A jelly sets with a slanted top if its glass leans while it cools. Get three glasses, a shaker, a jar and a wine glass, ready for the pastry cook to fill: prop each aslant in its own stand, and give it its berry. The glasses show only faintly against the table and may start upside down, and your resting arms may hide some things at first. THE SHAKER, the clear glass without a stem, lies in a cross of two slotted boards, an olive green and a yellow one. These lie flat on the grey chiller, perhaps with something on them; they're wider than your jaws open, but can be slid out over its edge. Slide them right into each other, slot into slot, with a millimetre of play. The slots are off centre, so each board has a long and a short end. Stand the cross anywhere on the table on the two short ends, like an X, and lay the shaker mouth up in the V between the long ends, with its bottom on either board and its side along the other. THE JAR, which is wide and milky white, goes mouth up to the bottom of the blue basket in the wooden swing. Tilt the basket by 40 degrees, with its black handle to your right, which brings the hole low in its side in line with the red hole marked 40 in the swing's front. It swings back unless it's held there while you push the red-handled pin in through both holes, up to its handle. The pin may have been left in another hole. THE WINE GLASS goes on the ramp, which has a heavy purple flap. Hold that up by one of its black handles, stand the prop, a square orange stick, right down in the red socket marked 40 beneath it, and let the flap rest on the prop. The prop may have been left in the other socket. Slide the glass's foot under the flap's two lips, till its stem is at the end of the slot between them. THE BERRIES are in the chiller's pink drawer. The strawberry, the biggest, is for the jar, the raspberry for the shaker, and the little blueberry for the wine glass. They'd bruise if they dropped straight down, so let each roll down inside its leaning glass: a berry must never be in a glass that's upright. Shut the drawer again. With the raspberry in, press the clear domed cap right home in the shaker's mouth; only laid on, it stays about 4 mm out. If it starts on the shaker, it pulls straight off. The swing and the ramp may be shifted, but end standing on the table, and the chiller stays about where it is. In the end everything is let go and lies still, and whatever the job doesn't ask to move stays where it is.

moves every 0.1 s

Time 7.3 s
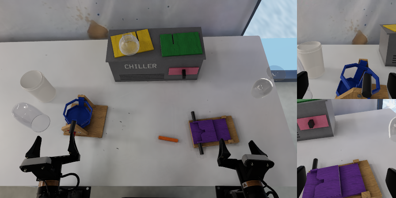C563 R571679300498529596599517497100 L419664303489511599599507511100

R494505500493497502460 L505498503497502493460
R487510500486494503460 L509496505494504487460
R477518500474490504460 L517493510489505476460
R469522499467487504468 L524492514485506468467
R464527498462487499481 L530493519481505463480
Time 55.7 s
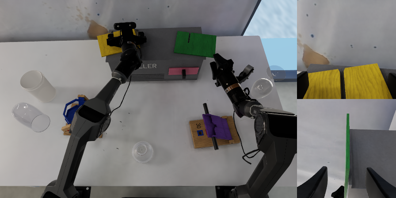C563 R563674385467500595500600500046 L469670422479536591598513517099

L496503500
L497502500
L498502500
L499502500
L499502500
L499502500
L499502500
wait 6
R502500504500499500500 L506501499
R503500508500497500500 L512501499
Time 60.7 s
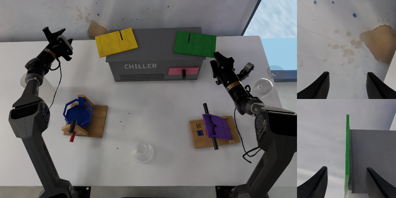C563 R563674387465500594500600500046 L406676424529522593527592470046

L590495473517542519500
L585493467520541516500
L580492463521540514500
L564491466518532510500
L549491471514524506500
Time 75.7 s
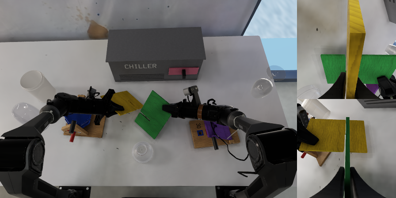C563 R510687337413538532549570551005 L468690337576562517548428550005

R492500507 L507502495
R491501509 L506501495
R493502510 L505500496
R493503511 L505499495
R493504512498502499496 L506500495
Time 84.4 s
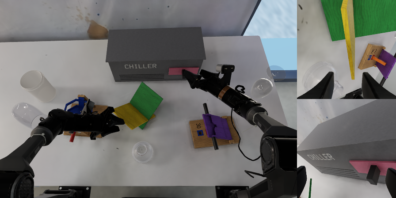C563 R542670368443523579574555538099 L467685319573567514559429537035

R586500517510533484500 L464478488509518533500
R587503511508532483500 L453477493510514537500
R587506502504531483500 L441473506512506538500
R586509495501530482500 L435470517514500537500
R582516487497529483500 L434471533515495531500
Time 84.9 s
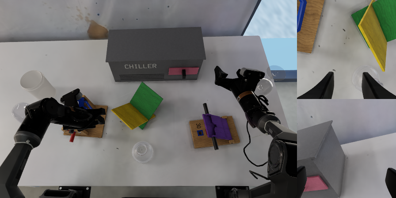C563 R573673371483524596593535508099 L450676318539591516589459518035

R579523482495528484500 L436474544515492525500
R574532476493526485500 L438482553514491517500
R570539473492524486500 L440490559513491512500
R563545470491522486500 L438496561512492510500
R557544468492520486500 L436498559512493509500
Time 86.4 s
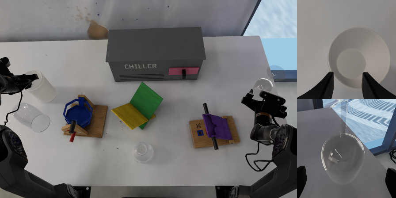C563 R615696353540537584590500457099 L367677361483586549592496539035

L472497506504498506500
L484495506503499504500
L490494505502500503500
L492493505502500503500
L493494504502500503500
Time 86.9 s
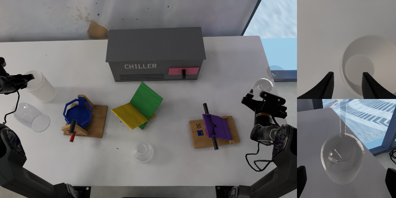C563 R615696353541536584590500456099 L364677362480585550592499539035

L494495503502500502500
L494496503
L495497503
L498498502
hold
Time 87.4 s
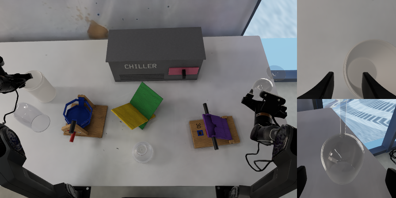C563 R615696353541536584590500457099 L362676363479584551592500539035

hold
hold
hold
R501505509 L497509505
R502509518501499500500 L494518509
R506510527 L493524514
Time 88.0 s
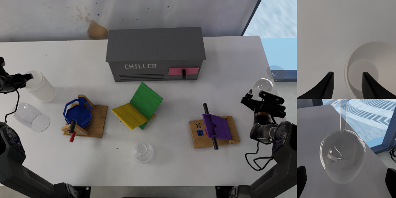C563 R616699355540538583590500457099 L361680364479584551592500539035

R509508533 L494525516
R511506532 L496519515
R511506528 L498514513
R509506522 L500507508
R506506518 L502502505
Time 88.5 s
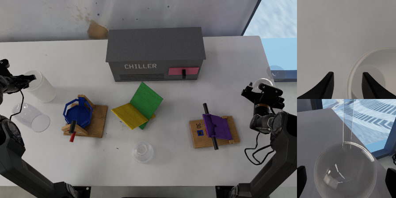C563 R620702366540535585590500457099 L358687368478584550592500540035

R504504511 L502500503
R502502506 L503499503
R501501503500501501492 L503499503501500500492
R501500503500501501492 L503499503501500500492
R501499503500501501485 L502500502501500500485
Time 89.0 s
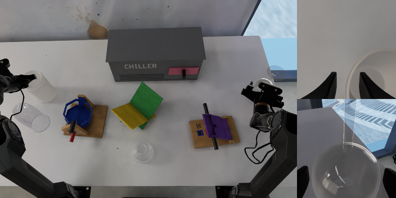C563 R621703367540535585591500457090 L358687368478583551592500539025

R501499503500500501485 L502500501500500500485
R500499502500500501485 L501500500500500499486
R500500501500500501485 L501501499500500499490
R500500500500501500485 L500500499500500500492
R500500500500500500485 L500501499500500500495
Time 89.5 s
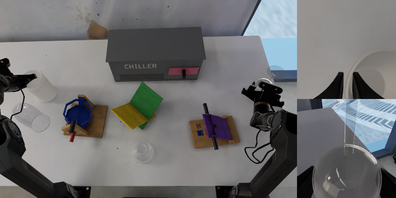C563 R621703368540536585590500457074 L359686369478583551592499539011

R500500500500500500492 L500501499499500500495
R501500500500500500492
R500487500500500500492 L499488498
R499475500 L498475497
R499467500 L499467498
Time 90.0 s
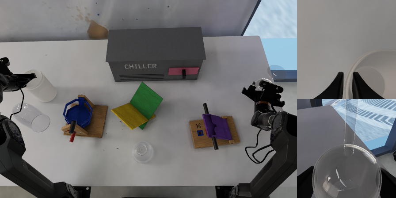C563 R621701367539539583590501457074 L359684369480584550592499539011

R500459501 L499461499
R501467502503500498490 L498470499
R502477503503500498490 L498482498
R502484503503500498490 L497490498
R502486503503500498490 L497493498
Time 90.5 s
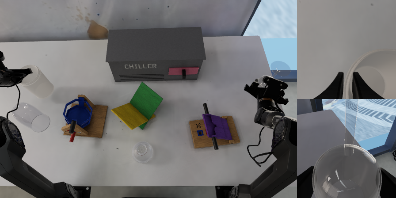C563 R620696367539540583590501457074 L359677369480584550592499538010

R502485503504500497490 L497492498
R502484503505500497490 L497492498
R501486503504500498490 L497493499
R501489503503500498490 L498494499
R501493502 L499497500
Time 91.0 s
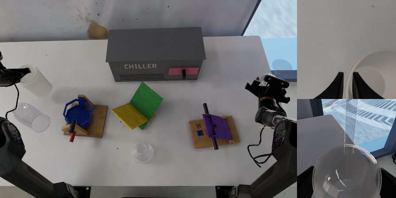C563 R621693367540538584590501457074 L359676369479584551592500539010

R501497501
hold
hold
hold
hold
R488496504499494495490 L511492502500503501490
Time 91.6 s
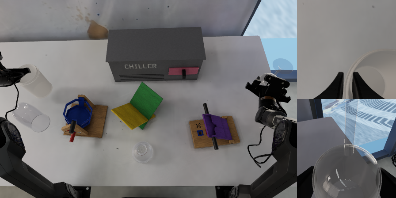C563 R621692368540536584590500457074 L359675369479583551592500539010

R476490509499489490490 L523485504499506501490
R460482513499482482490 L540472504498510503490
R447478516498476477490 L554463504497514504490
R441477514498473474490 L561457500497516505490
R439478510499473473490 L562456496497516506490
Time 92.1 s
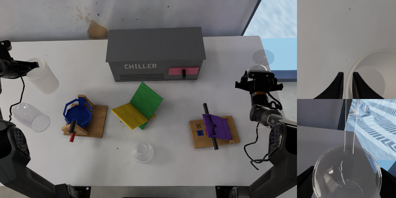C563 R605683374525528593595475482074 L376662369482584552597505524010

R438479506500474472490 L561458489497515506490
R438480504501474472490 L560459485496515507490
R437481500502475471490 L561466478496515507490
R437481497504475471490 L562472473496515508490
R437482494505476472490 L563486467497516509490
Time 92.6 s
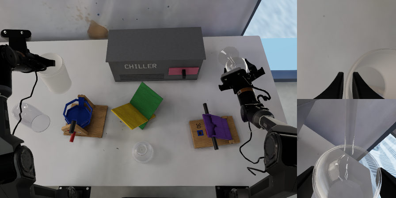C563 R580673376500519598578439512074 L401644362485583553599516502010

R438482491506476472490 L562499462496517509490
R439483488507476472490 L558513457496519510490
R439484485508477472490 L555520455497520511490
R440485481510477473490 L542525462499518510490
R440486479511477473490 L530526471501515508490
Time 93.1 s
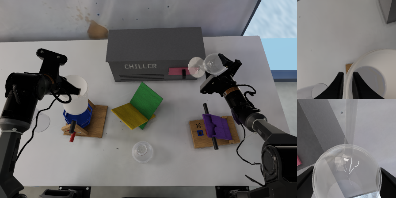C563 R555663372473512595542412523074 L424648343488584553593529476010

R442487476512478474490 L512526486502509505490
R443488473513478474490 L501525496501504502490
R445489470515479474490 L498517502
R446489468516479475490 L500510503
R448490465517479475490 L500505503
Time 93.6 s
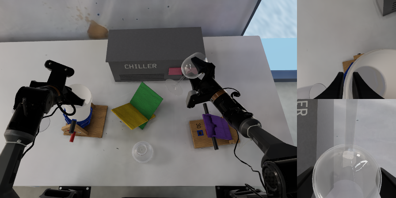C563 R532655362448507585500400508074 L425655341488583555591531472010

R449491463518479476490 L501505502
R452493460519479477490 L501505502
R454494458519480478490 L501505502
R457495457520480479490 L501504501
R459495456521481479490 L501503501
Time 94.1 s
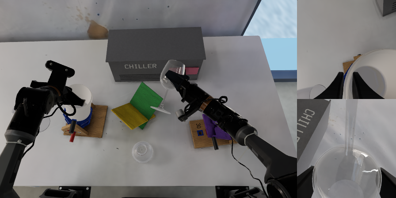C563 R512649347426504568471408474074 L425655341488583555590532472010

R469498463517484484490 L500502501
R477501470513488487490
R488504482506493493490
R495506491501497496490
R499508497
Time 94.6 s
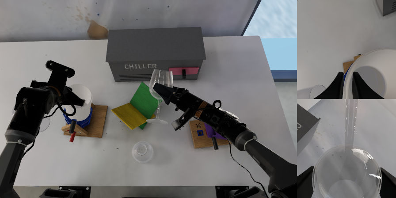C563 R505647338418504557464418455074 L425655341488583555590532471010

R500508499
R500508499
R500508499
R500507499
R500505500
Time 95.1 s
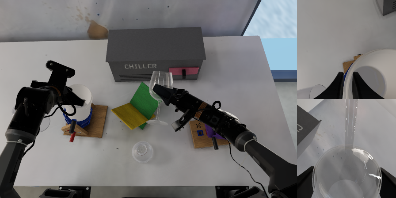C563 R505648337418505557464418455074 L425656341488583555590532471010

R500504501
R501503501
R501503501
R501502501
hold
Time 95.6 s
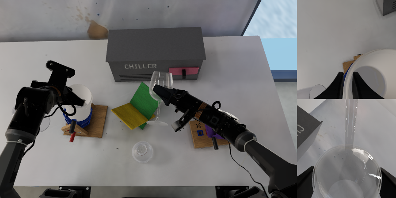C563 R505649337418506557464418457074 L425656341488583555590532471010

hold
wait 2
L499503500
L498505501
L498507501
L497509500
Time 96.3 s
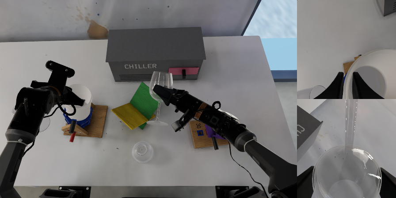C563 R505649337418506557464417457074 L425656342488582555590532472010

L497510500
L497509500
L498510500
L498510499
L498510499
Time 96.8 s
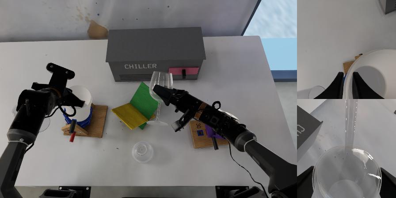C563 R505649337418506557464417457074 L423660342488582555590532472010

L497510499
L497510500
L498509500
L498509499
L498510499
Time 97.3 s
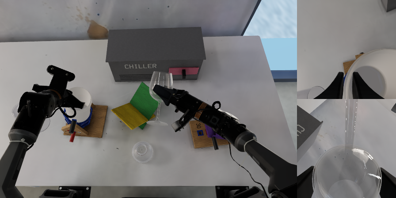C563 R505649337418506557464418457074 L422662342488582555590532472010

L498509499
L498510499
L498510500
L498510500
L497510499
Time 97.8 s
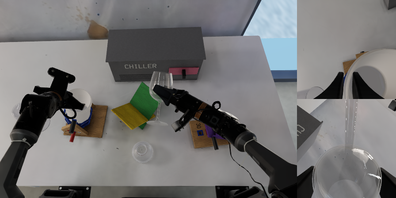C563 R505649337418506557464418457074 L421666342488582555590532472010

L497510499
L498509499
L498509499
L498510499
L498510499
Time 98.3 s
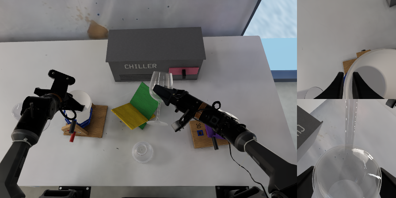C563 R505649337418506557464418457074 L420668342488582555590532472010

L498510499
L497510499
L498509499
L498509500
L498510500
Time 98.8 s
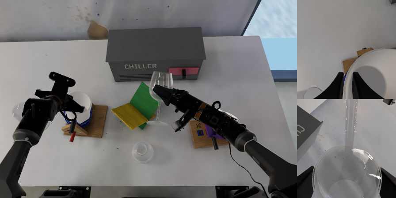C563 R505649337418506557464418457074 L419672342488583555590532471010

L498509500
L498509500
L497509500
L498509500
L498509500
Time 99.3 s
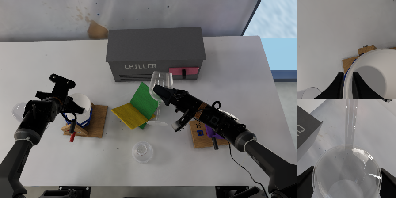C563 R505649337418506557464418457074 L418675342488583555590532471010

L498509500
L498508500
L499506500
L499505500
L499504500
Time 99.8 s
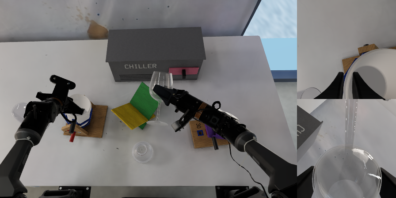C563 R505649337418506557464418457074 L418676342489583555590532471010

L499504500
L500504500
L500504500
L499504500
L500500500
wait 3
L500500500500500500520
L500500500500500500520
L500501500500500500515
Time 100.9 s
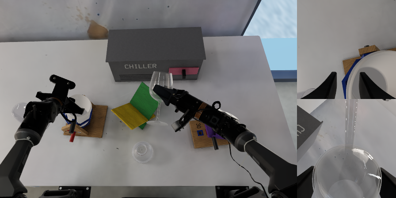C563 R505649337418506557464418457074 L418676343489582556590532471028

L500501499
L500502498
L500502498
L500502498
L502494493
L504487488
L505478482
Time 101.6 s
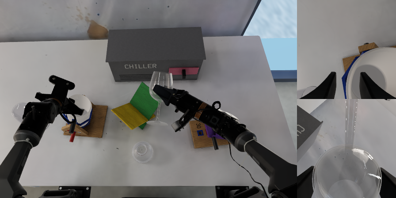C563 R505649337418506557464418457074 L418675341488583555590532471029

L505470479
L505470482
L505474486
L518484492499502494509
L531492497499503489509
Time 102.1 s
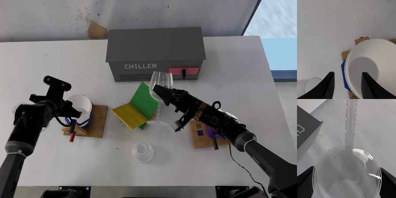C563 R505649337418506557464418457074 L419667335489583554591531472033

L555495499497506481500
L572495498495507475500
L582492495493509471500
L586490491491510469500
L586486486490510469500
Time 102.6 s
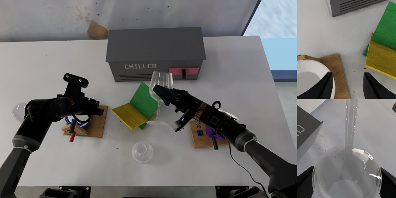C563 R505649337418506557464418457074 L449665334526585546592492462037

L586482483490511470500
L583477478489512471500
L582473475489512471500
L577469471488513472500
L573466469488513473500
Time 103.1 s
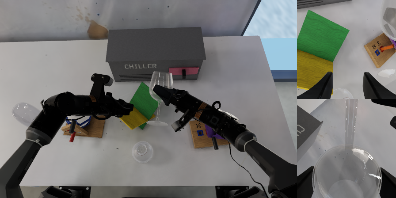C563 R505649337418506557464418457074 L481657325563572528575452455037

L556470473490511479500
L541475478493509484500
L523484486496506491500
L512491492499504495500
L506494495500503498500
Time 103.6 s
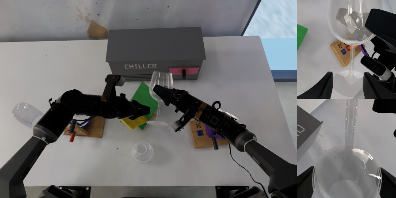C563 R505649337418506557464418457074 L494650320576562518562436455037

L504496496
L503497496
L503496496
L503496496
L502497497
